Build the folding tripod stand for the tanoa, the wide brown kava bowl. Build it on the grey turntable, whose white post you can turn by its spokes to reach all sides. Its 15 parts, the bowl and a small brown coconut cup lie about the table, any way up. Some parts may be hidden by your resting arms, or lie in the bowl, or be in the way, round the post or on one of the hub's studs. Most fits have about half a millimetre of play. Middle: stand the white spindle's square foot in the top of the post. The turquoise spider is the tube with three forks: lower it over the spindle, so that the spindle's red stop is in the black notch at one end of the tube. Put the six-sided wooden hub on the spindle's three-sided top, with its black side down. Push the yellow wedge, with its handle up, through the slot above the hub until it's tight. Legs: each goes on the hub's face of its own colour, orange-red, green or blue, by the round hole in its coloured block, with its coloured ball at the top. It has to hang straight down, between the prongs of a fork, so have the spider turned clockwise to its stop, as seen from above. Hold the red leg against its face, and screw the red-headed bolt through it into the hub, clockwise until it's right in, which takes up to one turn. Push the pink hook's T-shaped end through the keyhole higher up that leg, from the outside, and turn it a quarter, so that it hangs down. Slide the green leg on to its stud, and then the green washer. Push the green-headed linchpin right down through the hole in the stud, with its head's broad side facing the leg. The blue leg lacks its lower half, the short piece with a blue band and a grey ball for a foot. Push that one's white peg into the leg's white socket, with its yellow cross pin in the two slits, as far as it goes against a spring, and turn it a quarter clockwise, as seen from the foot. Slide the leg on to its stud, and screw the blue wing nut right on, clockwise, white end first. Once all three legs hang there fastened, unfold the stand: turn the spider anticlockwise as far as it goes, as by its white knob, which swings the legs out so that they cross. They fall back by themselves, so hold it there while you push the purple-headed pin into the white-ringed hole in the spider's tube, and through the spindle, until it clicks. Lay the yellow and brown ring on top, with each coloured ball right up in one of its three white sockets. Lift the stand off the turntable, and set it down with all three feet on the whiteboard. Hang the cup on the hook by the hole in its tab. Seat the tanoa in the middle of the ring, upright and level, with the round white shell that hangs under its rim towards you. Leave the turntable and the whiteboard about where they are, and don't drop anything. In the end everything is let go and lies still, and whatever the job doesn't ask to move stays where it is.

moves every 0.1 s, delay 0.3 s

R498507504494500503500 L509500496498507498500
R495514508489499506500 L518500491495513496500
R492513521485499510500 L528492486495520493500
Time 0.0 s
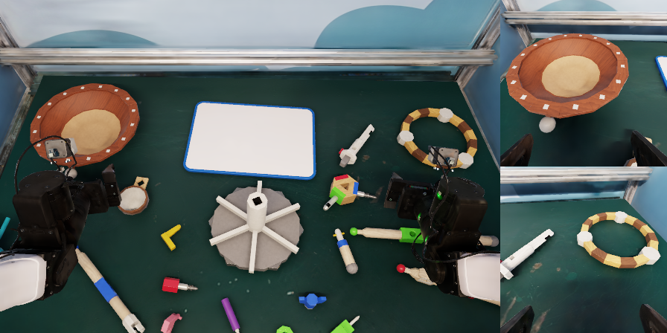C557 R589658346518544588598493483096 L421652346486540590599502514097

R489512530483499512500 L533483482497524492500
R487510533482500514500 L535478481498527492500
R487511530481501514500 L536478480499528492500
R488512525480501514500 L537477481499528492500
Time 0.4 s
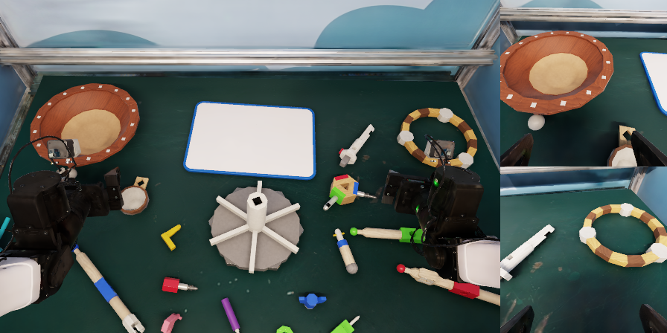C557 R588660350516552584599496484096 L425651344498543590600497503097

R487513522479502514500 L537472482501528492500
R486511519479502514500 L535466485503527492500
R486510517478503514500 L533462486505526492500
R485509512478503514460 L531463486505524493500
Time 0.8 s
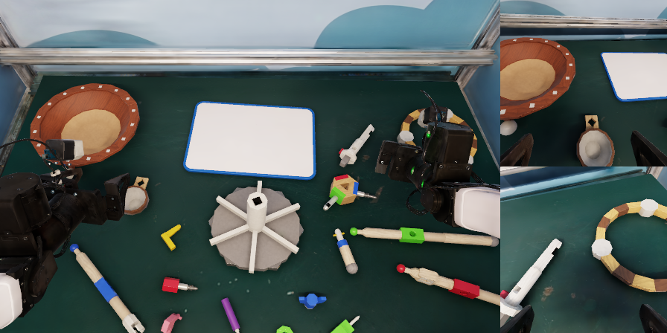C557 R585659363510564576598506482096 L434644339524541588597488479097

R484508509477504514460 L530463486505523494500
R483508504476504513468 L524468488505519495500
R482508502476505513489 L519472491505516496500
R481508498476505513494 L512480494504511498500
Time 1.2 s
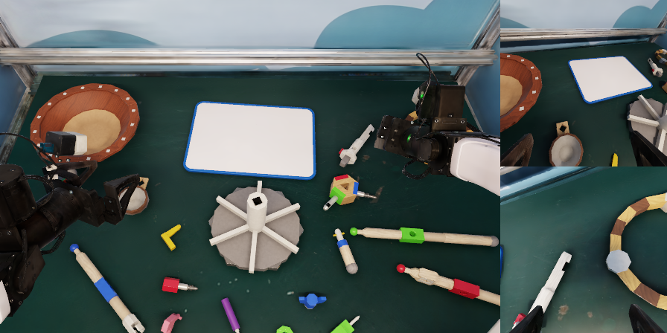C557 R582658373503576565596515478067 L443635335547536581588481457097

R481507494475506512500 L507485496503507499500
R481507489475506512500 L503487498503504500500
R481505486474507512500 L501489499503502500500
R481505481474507511500 L501488500503502501500
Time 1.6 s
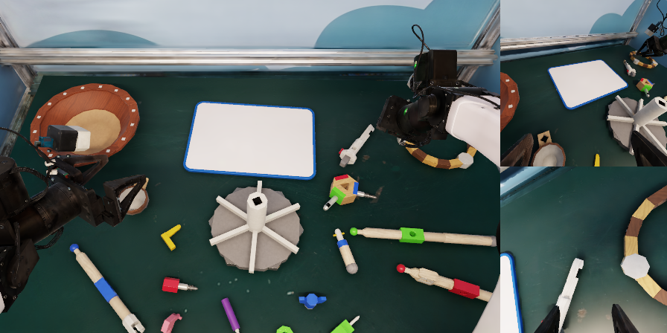C557 R579656379497586551593522469046 L448630333559531575581479445097

R481505479473507511500 L501488501504502501500
R481506475473508510500 L500489501504501501500
R481505473473508510500 L500493500
R482507473476508509500 L500497500
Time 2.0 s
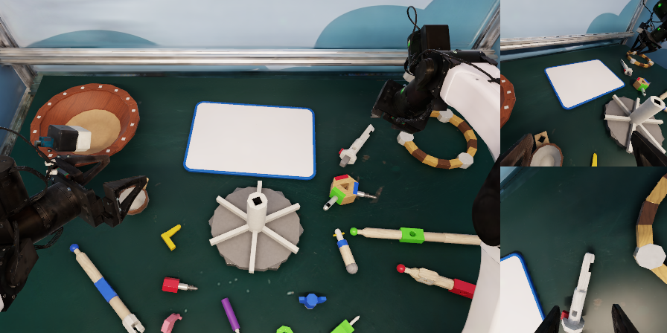C557 R575653380491593536588525459046 L449629333560531574580478444097

R482507476478507508500
R483512478481506506500
R483514483484505505500
R486515482486504504500
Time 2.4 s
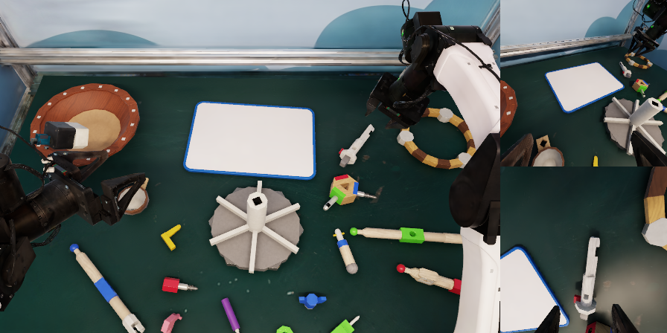C557 R571652379485597521582524448046 L449627333561529574580480443097

R489514486489502503500
R492514488492501502500
R493514491494501502500
R493515491494500501500
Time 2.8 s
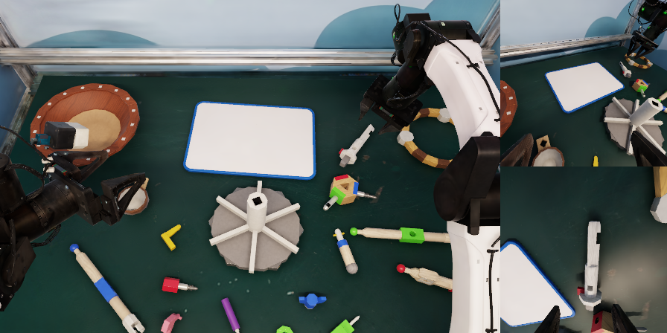C557 R568654377482598512578522442046 L449627333561529574580480443097

R492513493495500501500
R492508496497499501500
R493507496497499501500
R494507495497499501500
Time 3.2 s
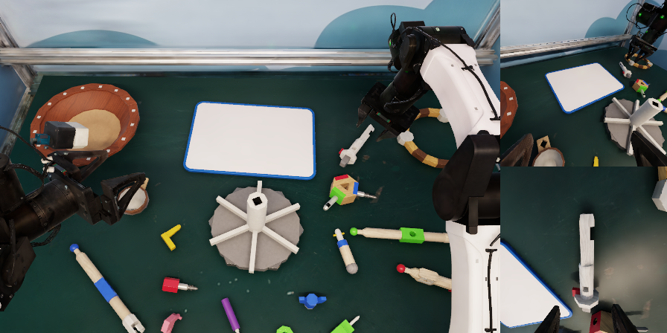C557 R567657375481598508577520440046 L449627333561529574580481443097

R495507495497499501500
R495507495496499501500
R495505495497499501500
R495504495
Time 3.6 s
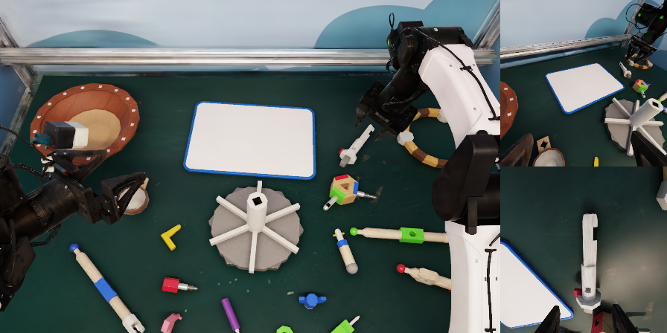C557 R567658375481598508577520440046 L449627333561529574580481442097

R497504496
R498504496
R500504497
R501504497
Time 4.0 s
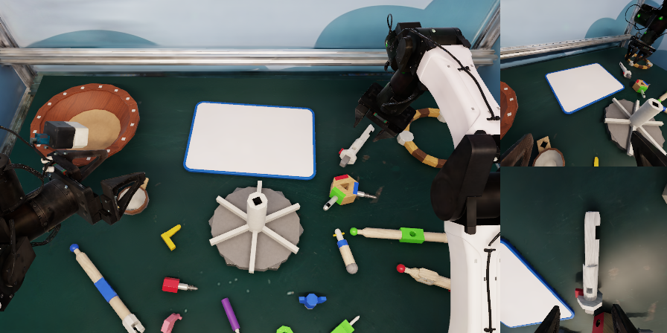C557 R566658375480598508578520440046 L449627333561529574580481442097

R501503498
R501502498
hold
hold
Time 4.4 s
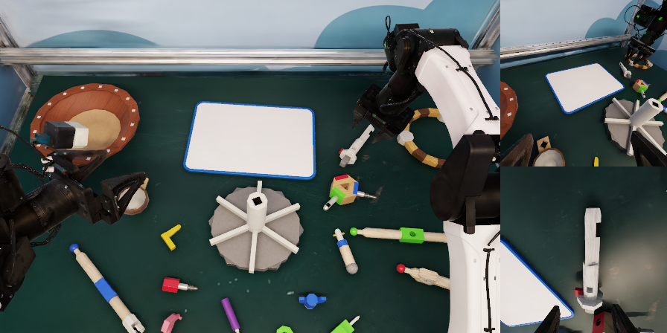C557 R565659375480598507578520440046 L449627333561529574580481442097

hold
R500498501
R500498501
R500498501
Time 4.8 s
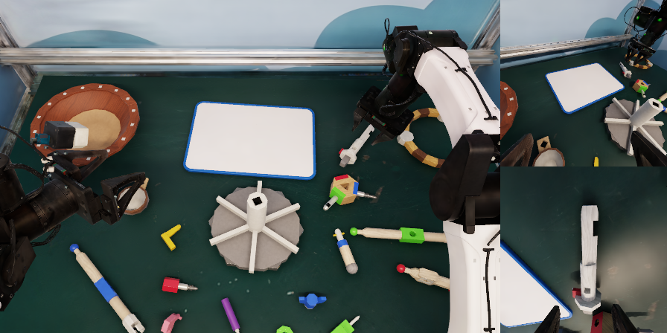C557 R565660374480598505578519440046 L449627333560529574580481443097

R501498501
R501498501
R500498501
R499507505502500499500
R498515508
R498514507
R497515507
R496519505501500498500
R496520502
R496514505
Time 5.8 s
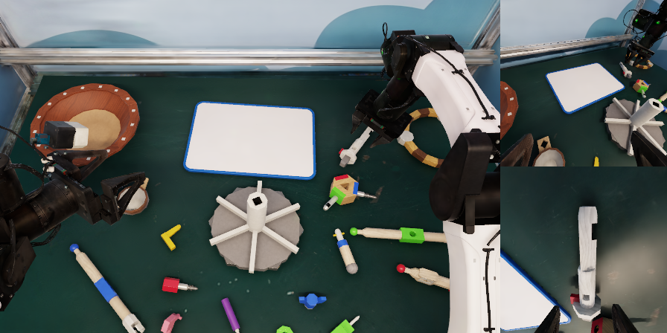C557 R565662374480598505578519440046 L449627333560529574580481443097

R497513505
R498511504501500499500
R499509504
R499508503
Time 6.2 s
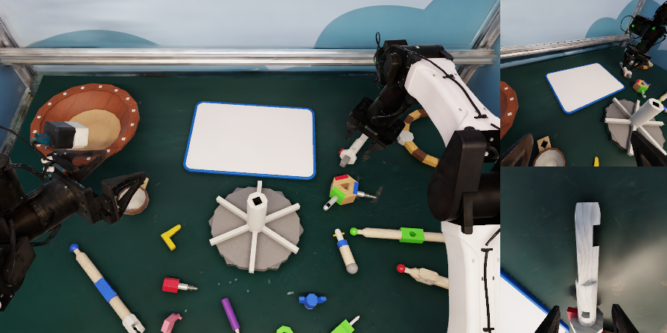C557 R564668374480598504578518440046 L449627333560529574580481443097

R498511502500499498500
R499512500
R499508502
R499507502
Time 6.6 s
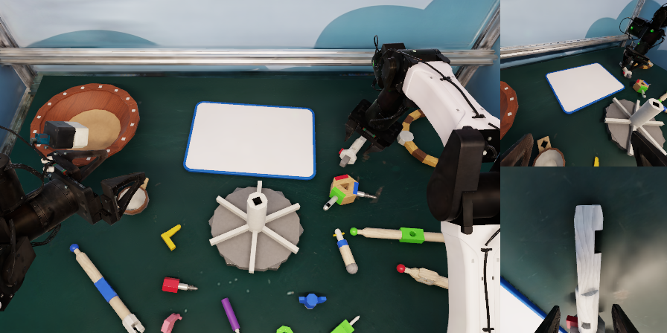C557 R564670374480598504578518440046 L449627333560529574580481443097

R500506502
R500506501
R500506501
R500506501
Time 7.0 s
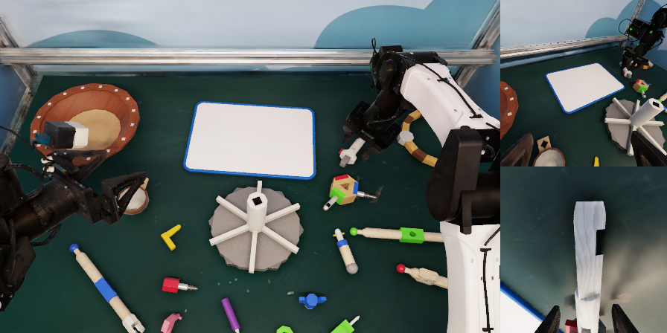C557 R563671374480598504578518440046 L449627333560529574580481443097

R501506501
R501505500
R501503500
hold
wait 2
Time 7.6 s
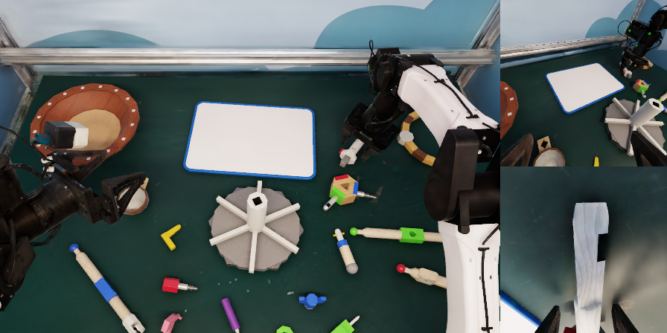C557 R563673374481598503578517440046 L449627333560529574580481443097

hold
R500499500500500500460
R500499500500500500460
R500499500500500500474
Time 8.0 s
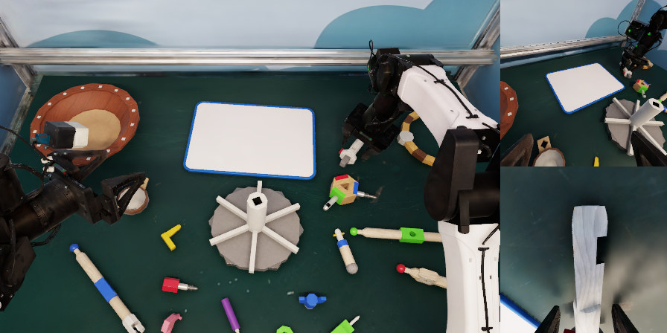C557 R563673374482598504579517440046 L449627333560529574580481443097

R500499500500500501481
R500499500500500501481
R500499500500500501481
hold
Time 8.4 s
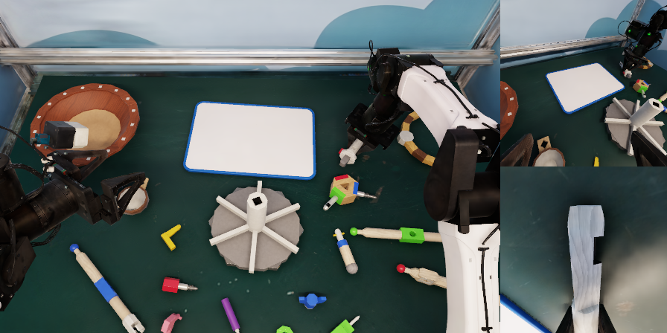C557 R563673374482598504579517440019 L449627333560529574580481443097

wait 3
R501487499500500500490
R502475497499500499490
R497462504506496498490
R492456510514492497490
R484458506518487496490
R476451506523484495490
R471445509528482495490
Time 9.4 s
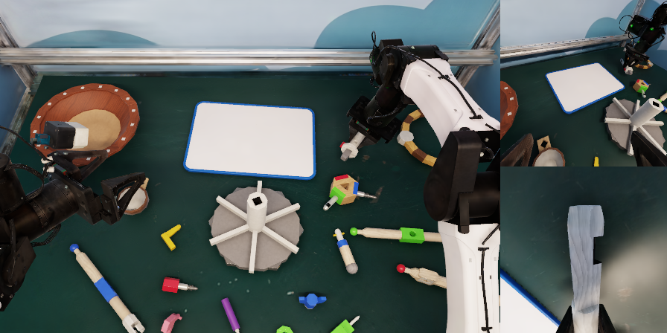C557 R563668375482598505579518441019 L449627333560529574580481443097

R470445511531482495490
R470449509530482495490
R470452509530483495490
R469453509530484495490
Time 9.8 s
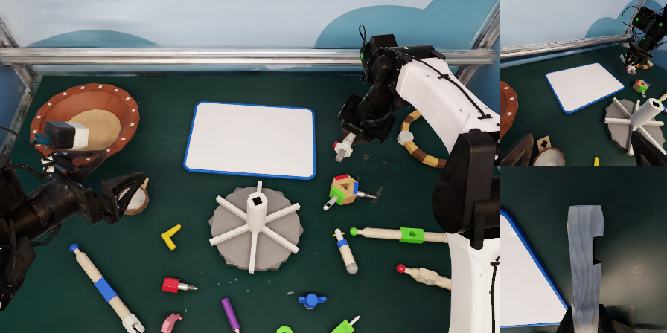C557 R556660372484597516587522456019 L449627333560529574580481443097

R467452507531484496490
R466449505532485497490
R465447504532485497490
R465445502533486498490
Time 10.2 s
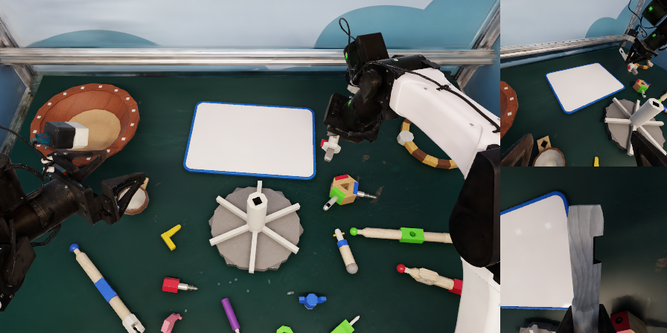C557 R546653369483593532594525477019 L449627333560529574580481443097

R464444501534486499490
R465445497534487499490
R465443496534488500490
R465442493535489501490
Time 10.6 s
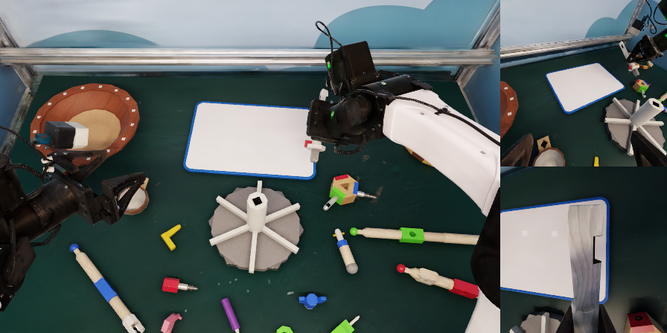C557 R535645365479585548597524499019 L449627333560529574580481443097

R465440491535489502490
R468440488535490503490
R469439487535491504490
R479446494529494505490
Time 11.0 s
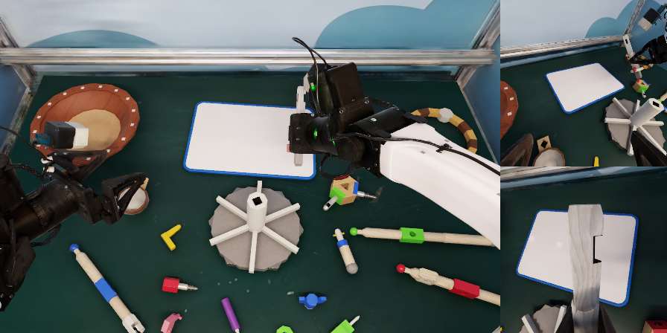C557 R524638359473573563596520518019 L449627333560529574580481443097

R480446491529495506490
R481445487530495507490
R484451487527496507490
R482447482528495508490
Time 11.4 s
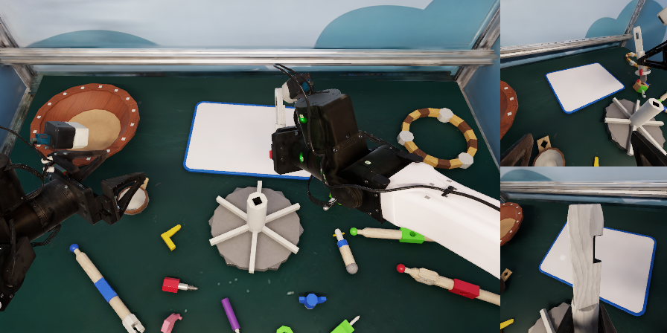C557 R515631352464558573593515534019 L449627333560529574580481443097

R484444480530495510490
R488449483526497509490
R489449480527496511490
R491448478528497512490
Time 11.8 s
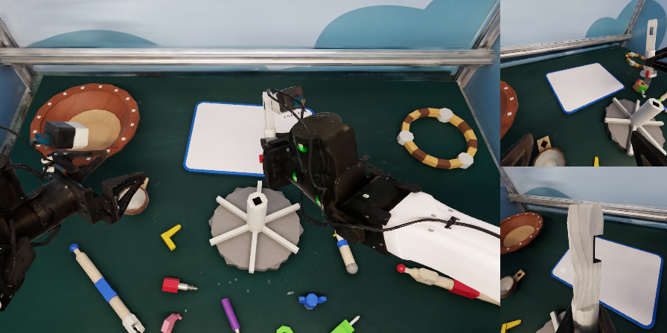C557 R510627345458544579590509543019 L449627333560529574580481443097

R493454472528496513490
R494454470528496514490
R498457476526497514490
R501460479524498514490
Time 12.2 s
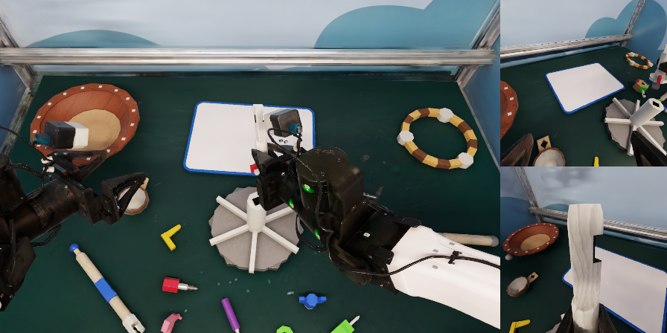C557 R506623337451529582586504550019 L449627333560529574580481443097

R502464484521498514490
R502467487518499513490
R502474492514500511490
R502483495510500509490
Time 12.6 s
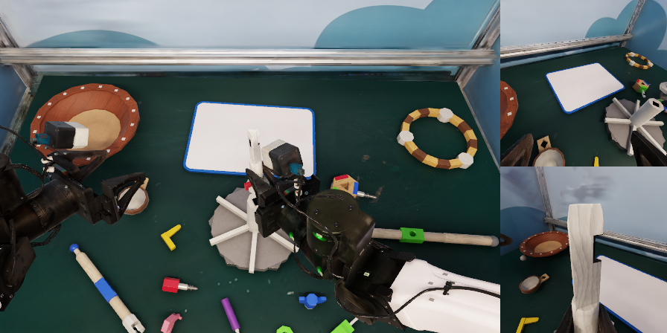C557 R504623329445515582583499556019 L449627333560529574580481443097

R502486497508500507490
R502490498507501506490
R501489499506501506490
R501491499506501506490
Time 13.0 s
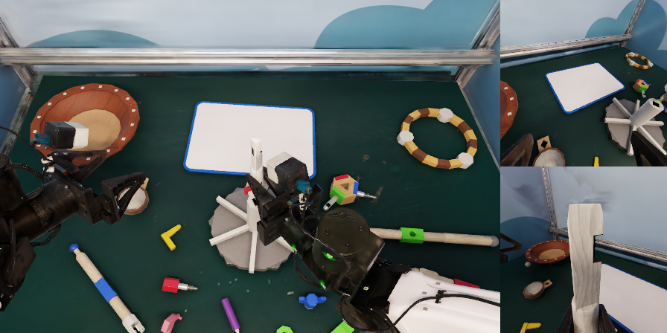C557 R504623326443506582582499557019 L449627333560529574580481443097

R501488499506500506490
R501487498506500506490
R501486498505500506490
R501489498505500506490
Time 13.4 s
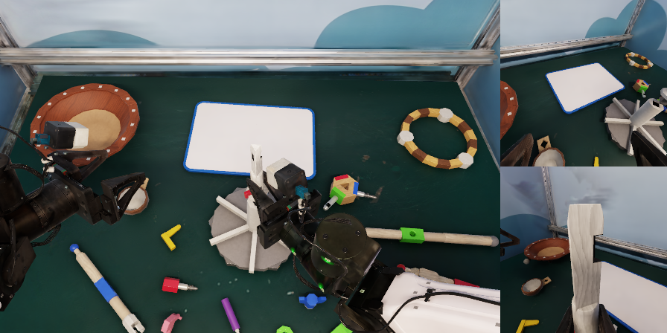C557 R504626326443506582582498557019 L449627333560529574580481443097

R501491499505500505490
R501491499505500505490
R501487499505500505490
R501487498504500505490
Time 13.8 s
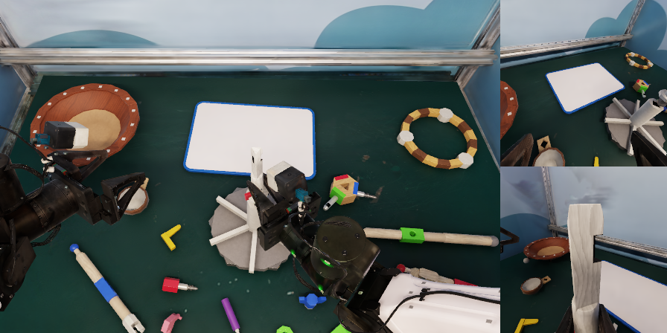C557 R504628326443506582582498557019 L449627333560529574580481443097

R501487498504500504490
R501487498504500504490
R501487499504500504490
R501487498504500504490
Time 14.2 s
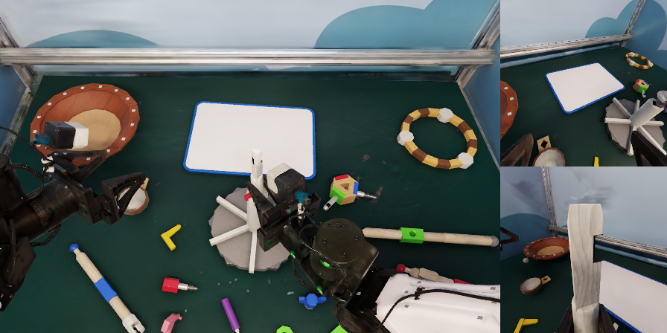C557 R504628326443505582582498557019 L449627333560529574580481443097

R501487499504500504490
R500489499503500504490
R500491499503500503490
R500494499
R500497499
hold
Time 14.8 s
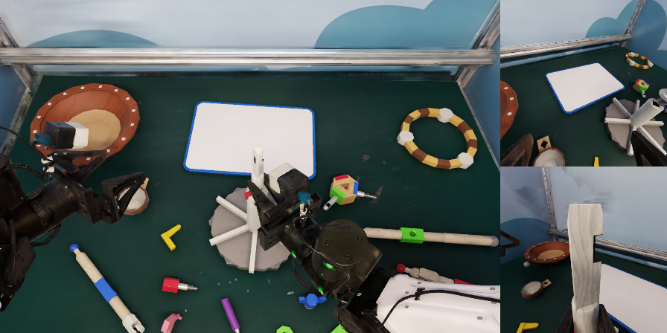C557 R504626326443502582582499557019 L449627333560529574580481443097

hold
hold
R502502502
R502504504
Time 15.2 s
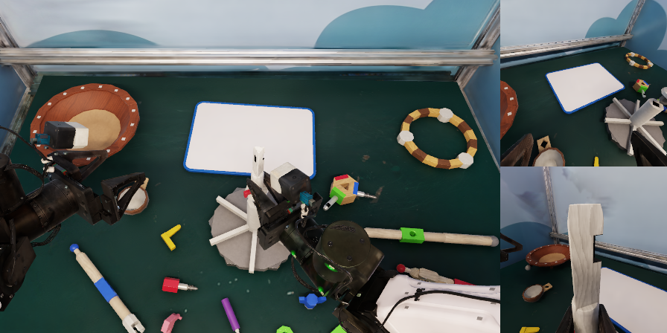C557 R504625326443499582582500557019 L449627333560529574580481443097

R502506505
R502509505
R502510505
R502508504
R502504504
R501502503
R501503503
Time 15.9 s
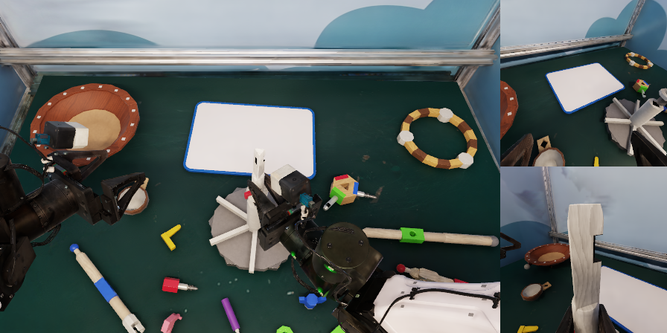C557 R504627326443499582582500557019 L449627333560529574580481443097

R501504503
R500504503
R499503501
R499502500
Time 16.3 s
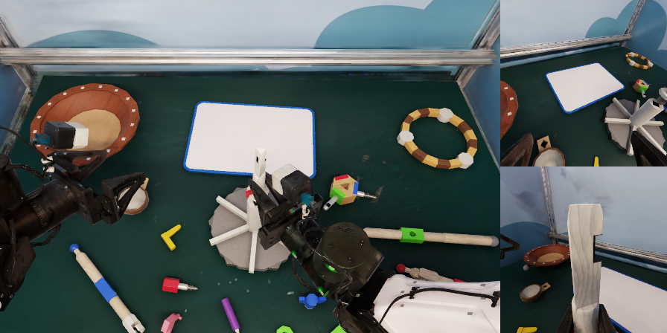C557 R505626326444499583583500556019 L449627333560529574580481443097

hold
hold
hold
hold
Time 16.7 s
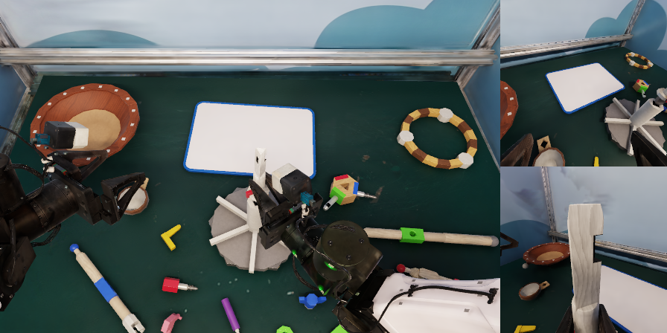C557 R505627327443500582582499557019 L449627333560529574580481443097

R500501500
R500502500
R500505500
R500507500
R500509500
R500509500
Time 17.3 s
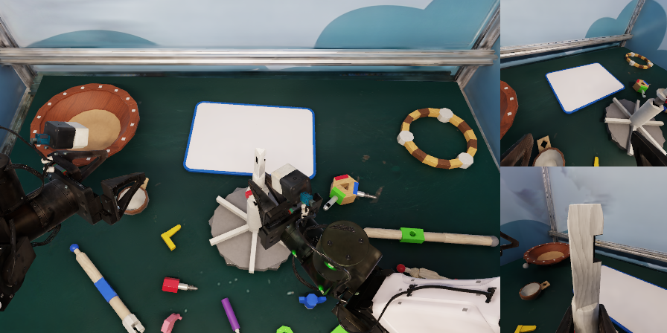C557 R505628327443500582582499557019 L449627333560529574580481443097

R500506500
R500506500
R499506501
R499506501
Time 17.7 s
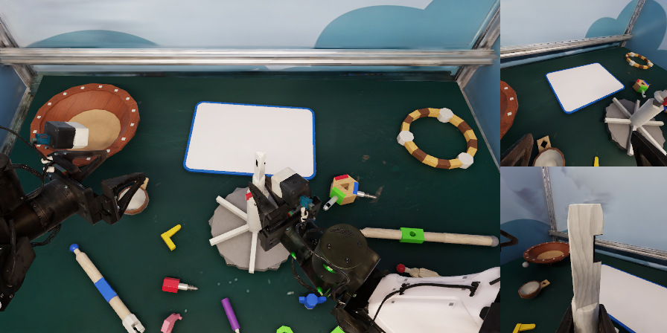C557 R505630327443499582582500557019 L449627333560529574580481443097

R499506501
R499506501498500498490
R499506501
R499505501
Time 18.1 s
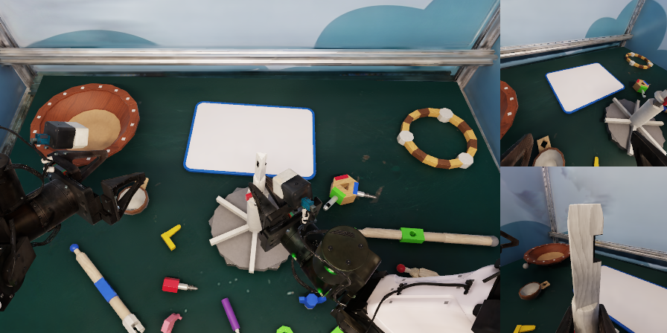C557 R505630327443498582582500557019 L449627333560529574580481443097

R499505501
R499505501
R499505501
R499505501
R499505501
R499505501
R499505501498502498490
R498505501498504498490
R499505500499503498490
R500505501499502498490
R499505499499498498490
R497505498499495498490
R498505498499495498490
R499505499499494498490
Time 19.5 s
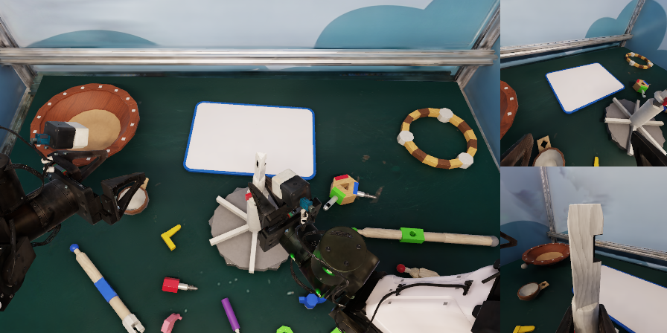C557 R505630327444498583583500556019 L449627333560529574580481443097

R499505500499495498490
R500505501499497498490
R500505500498500499490
R500505499498502499490
R500505499498502499490
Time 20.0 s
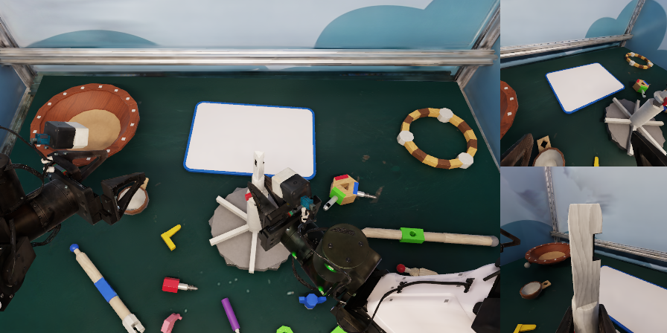C557 R504630327441498581581499559019 L449627333560529574580481443097

R500505498
R501504499
R501501498
R501501498
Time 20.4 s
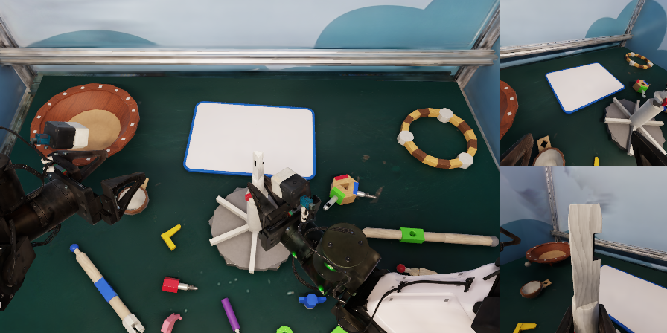C557 R504630327441499581581499559019 L449627333560529574580481443097

R501500498
R501500498
R501500498
R501500498
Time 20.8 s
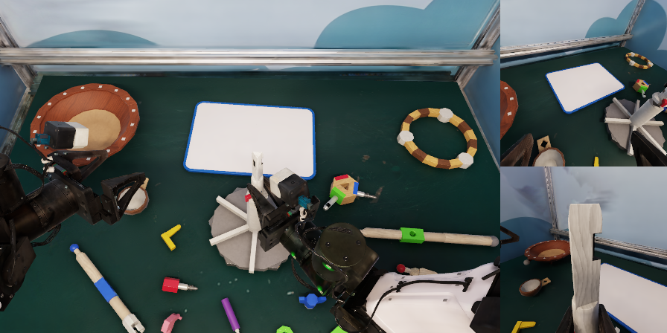C557 R504631327442500581581499558019 L449627333560529574580481443097

R501500498
hold
R501500498
hold
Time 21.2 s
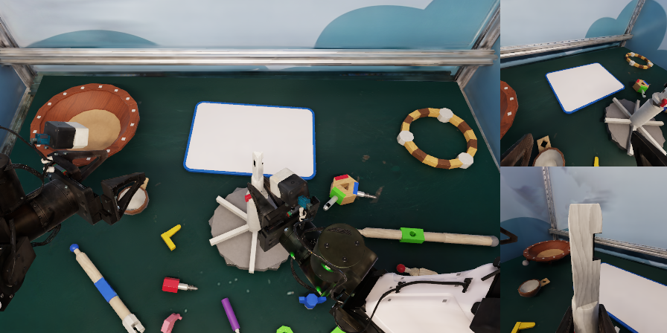C557 R504631327443500582582500557019 L449627333560529574580481443097

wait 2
R501500498502500501490
R501500498503500502490
R501503499503500502490
R501506500503500502490
R501507501
R501508501
R501506501
R501508501501500499490
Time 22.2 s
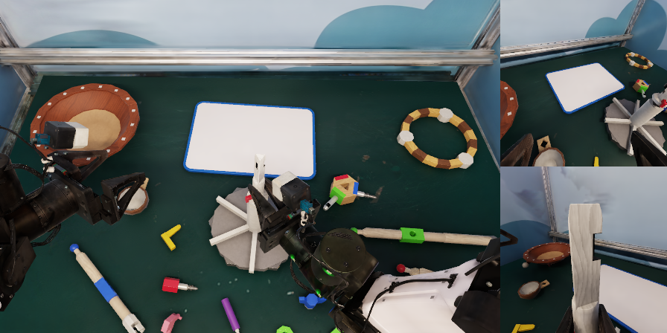C557 R505632327443497582582500557019 L449627333560529574580481443097

R500506501
R501503501
R501503501
R500502501
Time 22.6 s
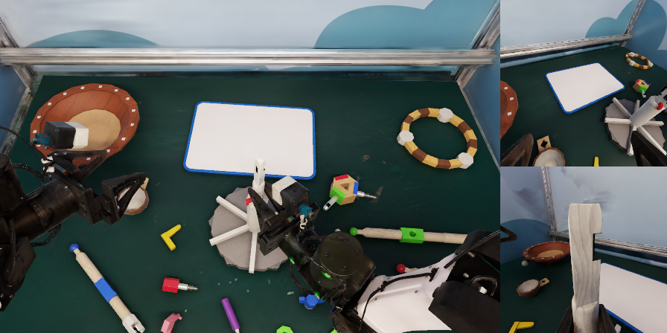C557 R505634327443497582582501557019 L449627333560529574580481443097

R500502501
R501502501
R501502501
R500502501
R500502501
R500502501
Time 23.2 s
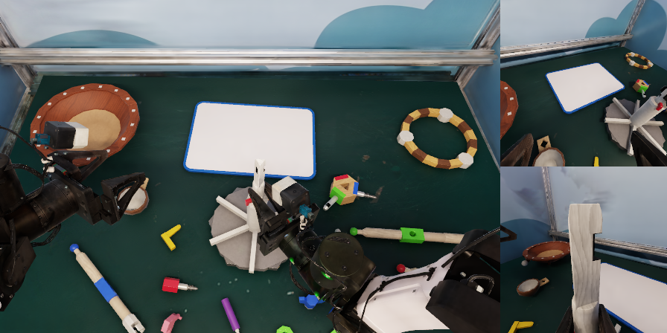C557 R505635327443496582582500557019 L449627333560529574580481443097

R500502501
R501502501
R500502501
R500501501500500500514 L496506497493496498500
